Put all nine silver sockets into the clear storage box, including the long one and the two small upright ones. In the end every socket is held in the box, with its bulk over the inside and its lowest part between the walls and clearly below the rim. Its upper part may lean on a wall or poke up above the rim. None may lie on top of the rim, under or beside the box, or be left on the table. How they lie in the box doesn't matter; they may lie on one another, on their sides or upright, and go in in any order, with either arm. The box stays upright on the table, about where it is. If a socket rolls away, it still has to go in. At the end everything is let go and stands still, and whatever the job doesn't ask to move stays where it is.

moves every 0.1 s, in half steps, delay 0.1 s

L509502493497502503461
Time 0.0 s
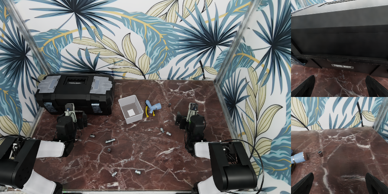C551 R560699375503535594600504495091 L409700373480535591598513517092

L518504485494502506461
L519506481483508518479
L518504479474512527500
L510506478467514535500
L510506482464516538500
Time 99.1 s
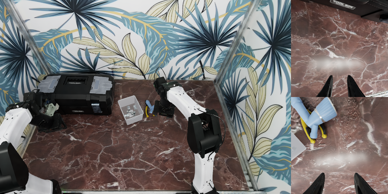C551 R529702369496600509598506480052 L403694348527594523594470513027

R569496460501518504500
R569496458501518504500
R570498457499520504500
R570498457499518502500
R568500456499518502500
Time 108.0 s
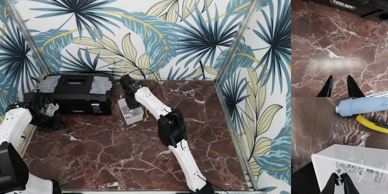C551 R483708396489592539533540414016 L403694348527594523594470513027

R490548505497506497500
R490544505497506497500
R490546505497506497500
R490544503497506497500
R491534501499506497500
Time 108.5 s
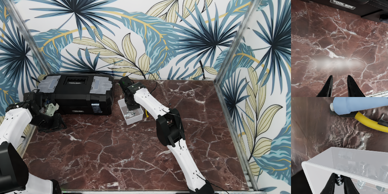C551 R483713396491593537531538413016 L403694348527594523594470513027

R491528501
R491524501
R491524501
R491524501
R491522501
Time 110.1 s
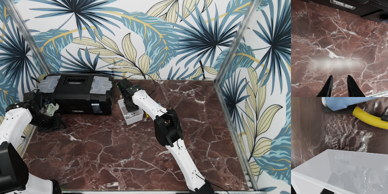C551 R482716397493593537530538412023 L403694348527594523594470513027

R500500500500500500507
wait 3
R500482500501500503500
R500464500505500504500
R500436500508498507500
R500410500513498511500
R502382501516498514524
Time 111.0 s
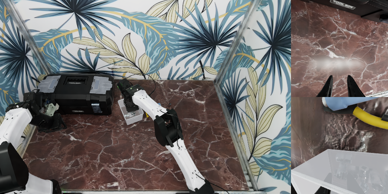C551 R482713397492592538529539413032 L403694348527594523594470513027

R501364503520498515523
R515368505517498512513
R533384503512498508500
R561414502501498503500
R582430503496496499500
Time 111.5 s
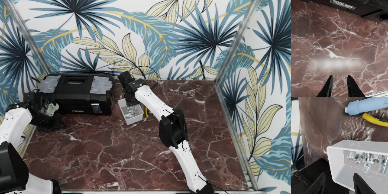C551 R485697398488589544527546416049 L403694348527594523594470513027

R600444505491498497500
R601454501489496494500
R595462495489494496500
R588468490489492496500
R586476490487492495500
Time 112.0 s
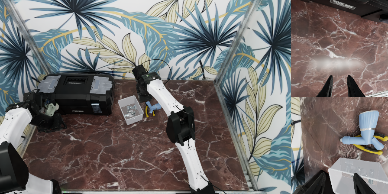C551 R505696402494592538527539412049 L403694348527594523594470513027

R586488485485492495500
R584502485482492496500
R584510485482492496500
R586514485484492497500
R583518486484492497500
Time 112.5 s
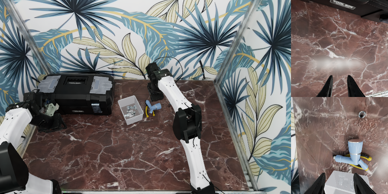C551 R521701402498596529528528408049 L403694348527594523594470513027

R579516487485492499500
R577510493487492500500
R575524490487492500500
R573536489485492499500
R548532485487492500500
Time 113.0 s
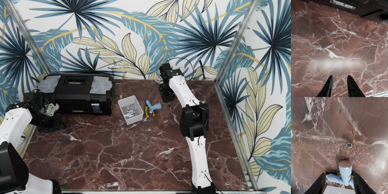C551 R537705403500597523529522407049 L403694348527594523594470513027

R530536493489492501500
R519548494489494502500
R515558494487494502500
R513550494489494502500
R509544493489496502500
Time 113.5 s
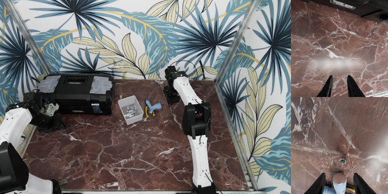C551 R540712403501598519531518406049 L403694348527594523594470513027

R506536494492496504500
R504534495492498504500
R504536495492498504500
R505536493490498503500
R505534493490498503500
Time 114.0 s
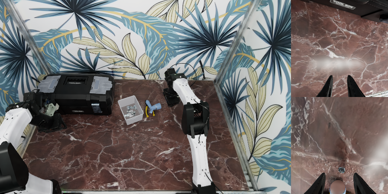C551 R540717403501599517531515406049 L403694348527594523594470513027

R505530493492498504500
R503522497494498504500
R505514498496498505500
R505512498494498504500
R506510496495498502500
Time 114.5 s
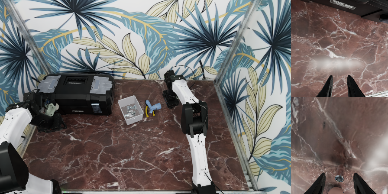C551 R540720404501599516531514406049 L403694348527594523594470513027

R504508495495498502500
R505506491495498502500
R505506491495498502500
R505506491495498502500
R503504491
